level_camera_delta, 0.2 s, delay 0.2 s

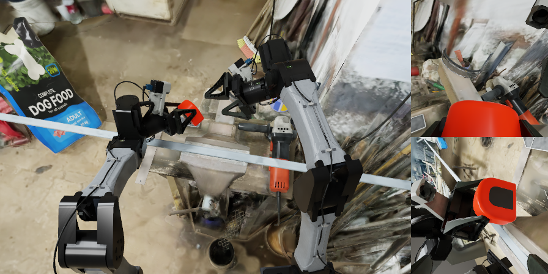R 26 609 453, -85 52 5, 52 85 4, 91. L -66 670 477, 78 22 59, 62 -46 -64, 71. Camera 906, -1 87 50, 100 1 0

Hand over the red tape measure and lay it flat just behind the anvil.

R485496493477504507501 L506461466517514495493
